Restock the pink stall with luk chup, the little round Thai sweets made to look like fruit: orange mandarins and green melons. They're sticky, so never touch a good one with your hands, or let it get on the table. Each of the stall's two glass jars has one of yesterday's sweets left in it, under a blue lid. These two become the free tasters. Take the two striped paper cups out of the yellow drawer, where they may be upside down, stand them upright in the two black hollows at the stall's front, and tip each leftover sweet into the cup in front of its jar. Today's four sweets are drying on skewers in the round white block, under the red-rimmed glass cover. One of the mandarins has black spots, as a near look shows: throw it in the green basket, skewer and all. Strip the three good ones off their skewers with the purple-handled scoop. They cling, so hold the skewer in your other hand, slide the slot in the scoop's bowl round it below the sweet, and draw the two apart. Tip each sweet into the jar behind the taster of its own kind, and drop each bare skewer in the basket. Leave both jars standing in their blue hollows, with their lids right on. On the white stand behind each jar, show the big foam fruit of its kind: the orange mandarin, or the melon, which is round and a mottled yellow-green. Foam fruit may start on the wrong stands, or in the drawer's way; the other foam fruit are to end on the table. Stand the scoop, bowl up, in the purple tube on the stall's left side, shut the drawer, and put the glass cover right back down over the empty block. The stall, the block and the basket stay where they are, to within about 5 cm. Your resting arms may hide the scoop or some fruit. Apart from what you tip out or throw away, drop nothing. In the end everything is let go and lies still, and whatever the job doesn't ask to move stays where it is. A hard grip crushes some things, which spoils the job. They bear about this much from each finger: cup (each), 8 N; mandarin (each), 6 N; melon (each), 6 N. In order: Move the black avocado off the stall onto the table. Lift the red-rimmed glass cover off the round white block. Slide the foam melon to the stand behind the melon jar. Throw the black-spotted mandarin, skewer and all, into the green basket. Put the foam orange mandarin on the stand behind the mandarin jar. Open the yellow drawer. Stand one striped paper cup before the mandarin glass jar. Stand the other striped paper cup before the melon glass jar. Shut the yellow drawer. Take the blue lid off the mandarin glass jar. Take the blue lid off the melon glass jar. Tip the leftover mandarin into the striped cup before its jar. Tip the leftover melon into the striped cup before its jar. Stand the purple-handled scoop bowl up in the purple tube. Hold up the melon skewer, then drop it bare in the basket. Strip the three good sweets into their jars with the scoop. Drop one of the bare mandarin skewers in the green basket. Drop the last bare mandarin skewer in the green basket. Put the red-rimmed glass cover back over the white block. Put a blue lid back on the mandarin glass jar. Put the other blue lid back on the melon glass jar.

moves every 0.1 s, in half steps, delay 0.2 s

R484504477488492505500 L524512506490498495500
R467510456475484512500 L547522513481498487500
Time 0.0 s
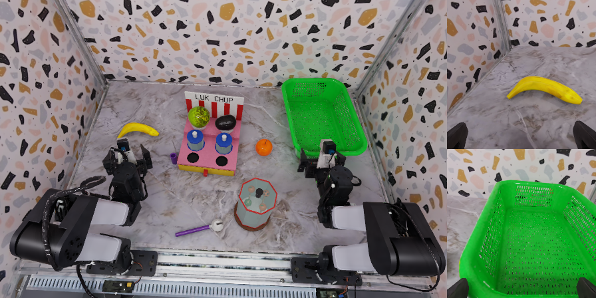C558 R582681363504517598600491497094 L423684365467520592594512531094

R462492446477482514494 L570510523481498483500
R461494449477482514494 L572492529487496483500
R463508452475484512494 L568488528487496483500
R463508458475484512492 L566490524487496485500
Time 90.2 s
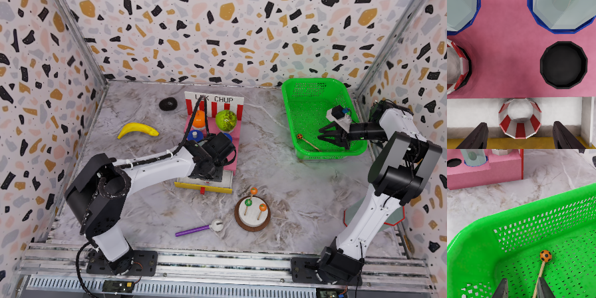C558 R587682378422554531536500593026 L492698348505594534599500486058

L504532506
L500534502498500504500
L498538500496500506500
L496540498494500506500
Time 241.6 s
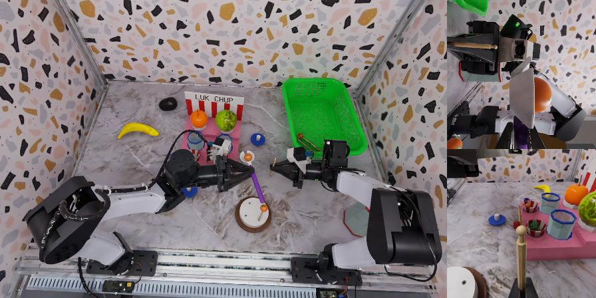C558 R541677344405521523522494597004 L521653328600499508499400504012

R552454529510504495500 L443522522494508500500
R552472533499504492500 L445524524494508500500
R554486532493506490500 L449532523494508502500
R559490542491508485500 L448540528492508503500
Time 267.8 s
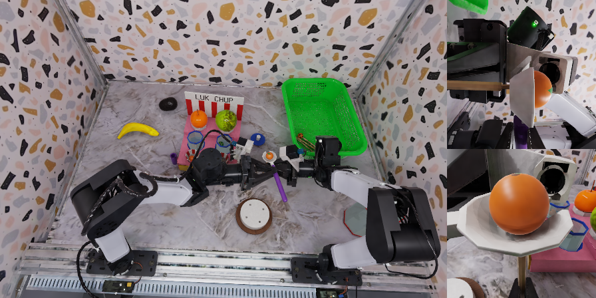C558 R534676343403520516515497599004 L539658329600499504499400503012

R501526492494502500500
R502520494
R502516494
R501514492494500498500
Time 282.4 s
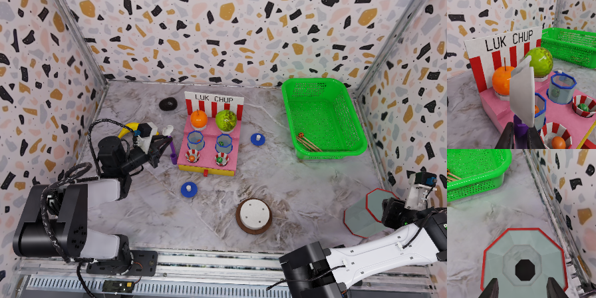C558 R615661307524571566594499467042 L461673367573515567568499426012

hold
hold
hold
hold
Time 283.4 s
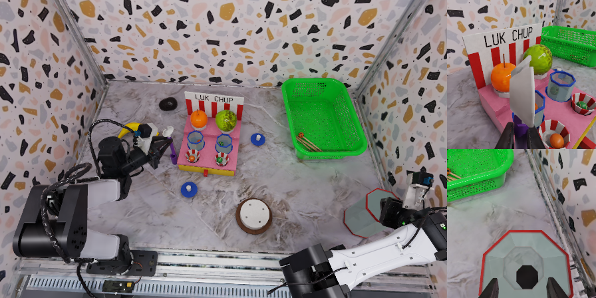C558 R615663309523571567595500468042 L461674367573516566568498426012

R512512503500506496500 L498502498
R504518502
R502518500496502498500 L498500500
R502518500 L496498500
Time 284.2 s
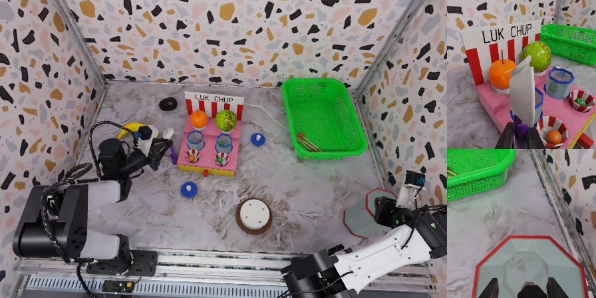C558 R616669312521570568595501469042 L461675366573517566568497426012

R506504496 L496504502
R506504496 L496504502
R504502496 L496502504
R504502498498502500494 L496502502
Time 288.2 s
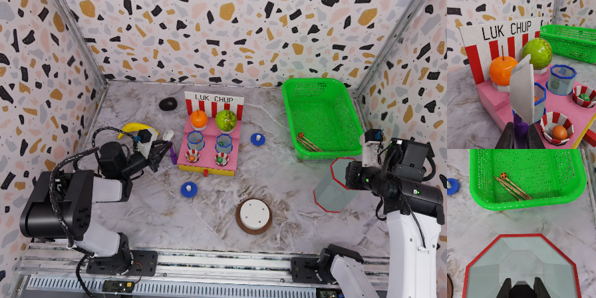C558 R589656330504577563600501492020 L460679367574514566566499425011

R446462534519498491500 L500506498
R442460536522498493500 L500506498
R443458540522498495500 L500506498
R439454544522496497500 L500506498
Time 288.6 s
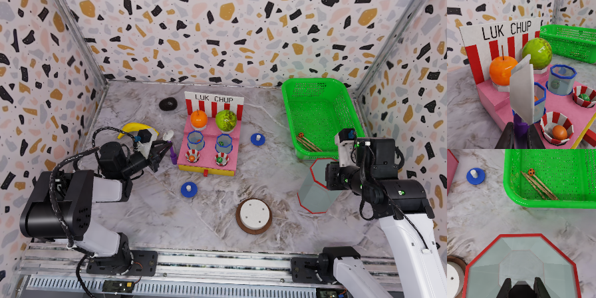C558 R575657330497579561600500505020 L460679367574514566566499425012

R459450545524502496500 L500504498
R455450545526502498500 L500504498
R445450546526500498500 L500504498
R427450547526494500500 L500504498
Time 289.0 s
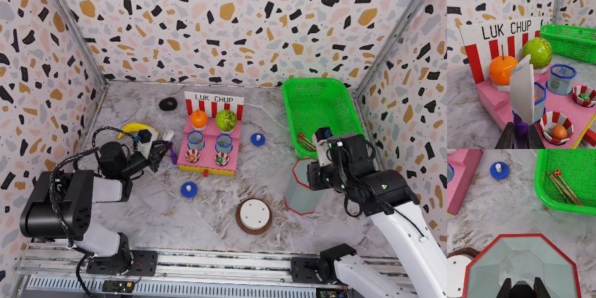C558 R564657331492581559599499515020 L460679367574514566566499425012

R445448548526498502500 L500504498
R445450542528500504500 L500504498
R436450536528498506500 L500504498
R416452530528494506500
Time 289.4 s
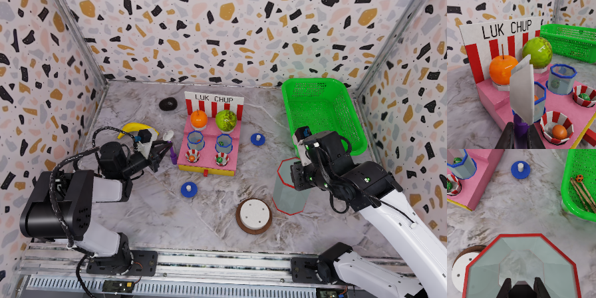C558 R553658331488582556597497525020 L460679367574514566566499425012

R438452534527500508500
R443456524527504510500
R445458510527504510500
R430462497527500510500
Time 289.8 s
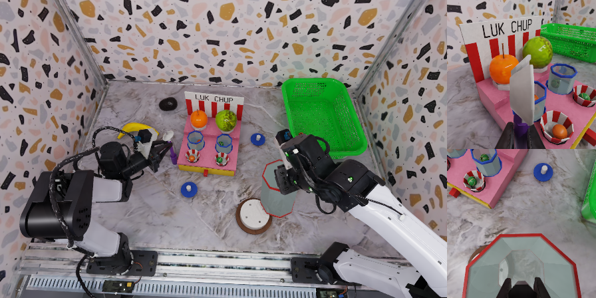C558 R542658329483582554594497534020 L460679367574515566567499425012

R446464506525504510500
R456468509525506510500
R462468509525508508500
R460470505525506508500
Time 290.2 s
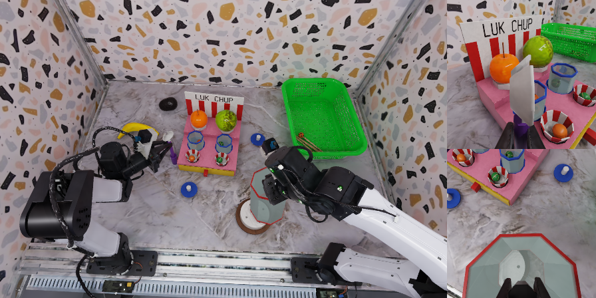C558 R533659323478582553591497541020 L460680367574515566567498426012

R462474505521506509500
R471476512521508509500
R477478518520508507500
R481480519520508507500
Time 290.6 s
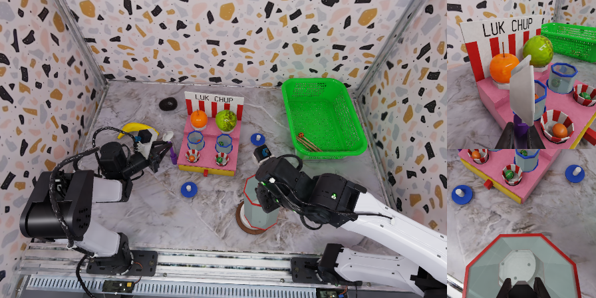C558 R528659319476581553589497545020 L460680367574515566567498426012

R483484521520508507500
R483488521520508507500
R481490521520506507500
R479486521520506507500
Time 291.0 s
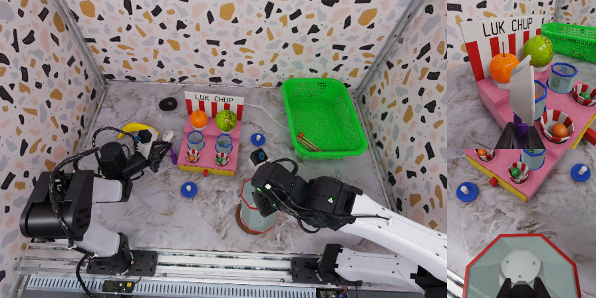C558 R526660317475582552588497547020 L460680367574515566567498426012

R482482525521508509500
R484482527521508509500
R486480529521510509500
R488480529519510509500
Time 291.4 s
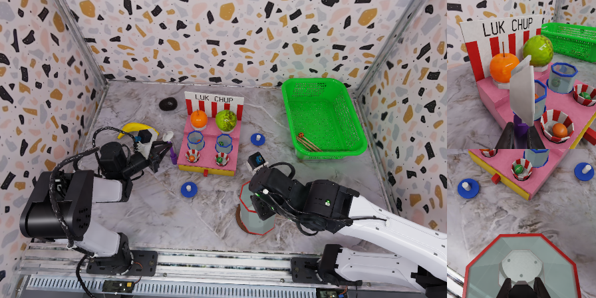C558 R525661316475582552588496548020 L460680367574515566567498426012

R488480529518510507500
R488480529518510507500
R490480527518508507500
R491482523516506507500
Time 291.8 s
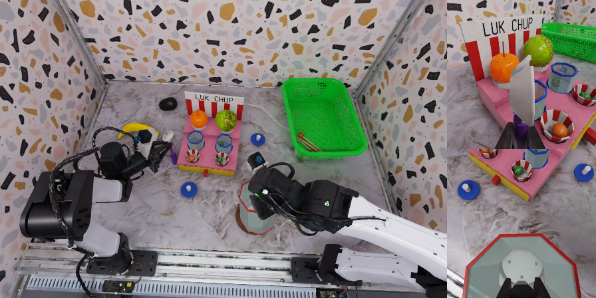C558 R525661316475581553588496548020 L460680366574515566567498426012

R495484518512506505500
R497486512508504505500
R498490506504502504500
R500492502
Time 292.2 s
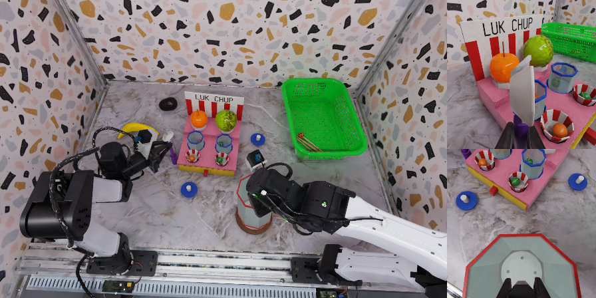C558 R524660319475578558589495545020 L460680366574515566567498426012

R500496500
R502496498
R502496498
R502496498
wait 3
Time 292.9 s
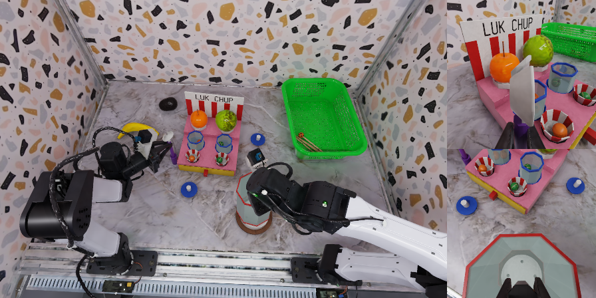C558 R524659320475576560590495544020 L460680366574515566567498426012

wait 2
R498506498 L500504502506500500500
R498510496 L500510504510500499500
R500516494 L500528502506500500500
R501520492 L500536502500500500500
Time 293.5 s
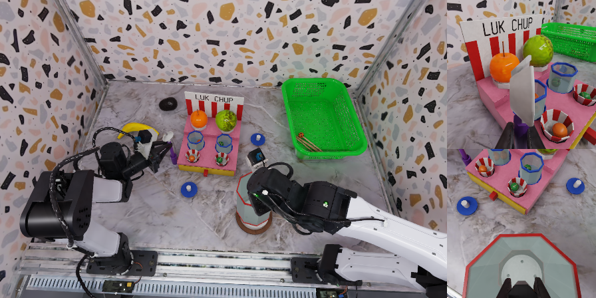C558 R524659320474576560590495544020 L460680366574515566567498426012

R505522492 L502520502
R505522492 L502508502
R505518492 L502500502504500500521
R505518492 L502498502504500500521
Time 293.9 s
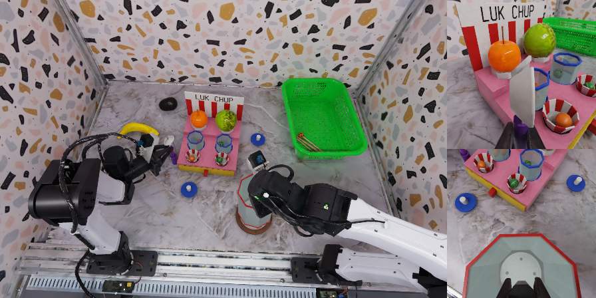C558 R525660319475576560590495544020 L460686367573516566567498426012

R504516494502500504500 L500496504504500500514
R502518496504500506500 L500490506506500500500
R500524496504500504500 L489488493508502499500
R500528496 L478488477508504499500
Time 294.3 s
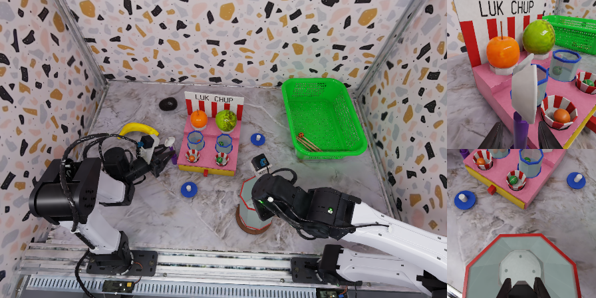C558 R526662317473575560590496544020 L460687366573517566567496426031

R498526498 L469502462498500502500
R500520500 L471512452490498505500
R500512500 L491518456485488513500
R500512500 L507530461477480522500
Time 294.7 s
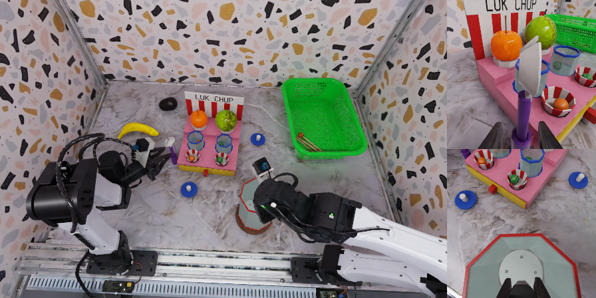C558 R526664317472574561589497545020 L456689363573518567568495427031

R500512500 L520540463470472526500
R500510500 L523548460464468528500
R500508500 L511558459460460531500
R500504500 L499568460456452533500
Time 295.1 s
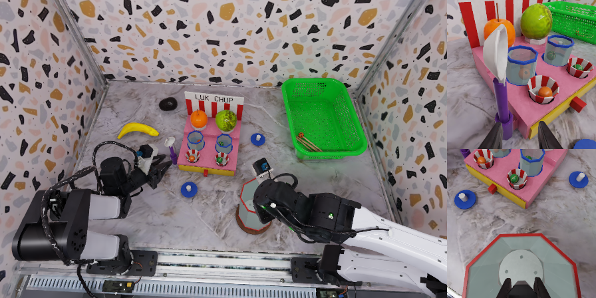C558 R526665317472574561589497545020 L459689355566528569573495432031

L495568458456450533500
L493562458458450533500
L497548462464452530500
L498528472472456528500
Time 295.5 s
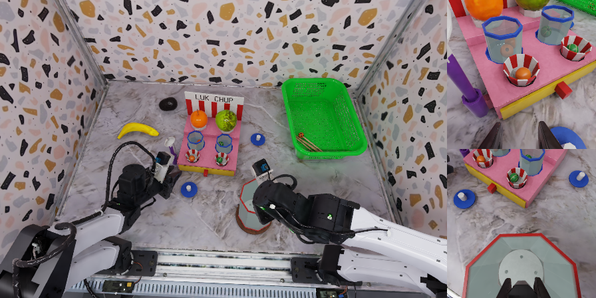C558 R526665317472574561590497544020 L466695347553548570581496442031

L497510484481460521500
L496500494489470515500
L498498498495478510500
L504492500498486506500
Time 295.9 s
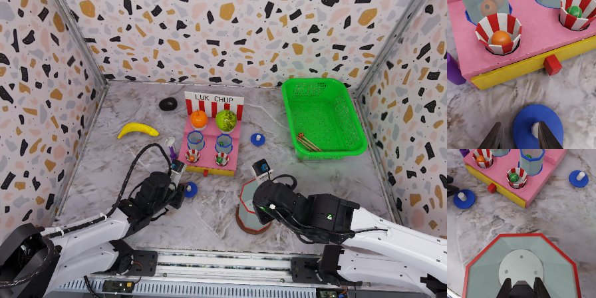C558 R526665317472574561590497544020 L470700340538564566588498452031

L510486501500492504500
L514480505502494502500
L516480507
L516480505504496500500
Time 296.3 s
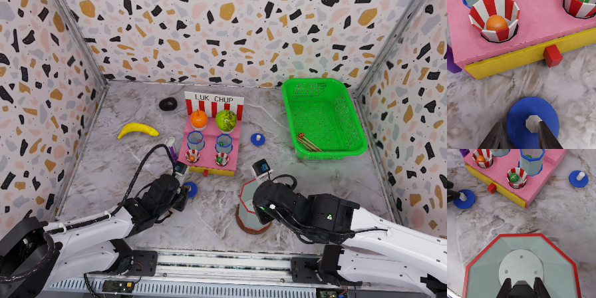C558 R526665317472574561590497544020 L471702338533568565590500456031

L516480505504498500500
L513478507
L509480509
L505480510504496500500
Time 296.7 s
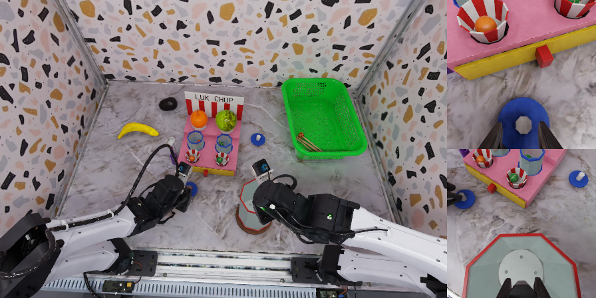C558 R526665317472574561590497544020 L474702337533569564589500455031

L503482510504496500500
L505480510506496500500
L505480510506496500500
L505482510506496500500
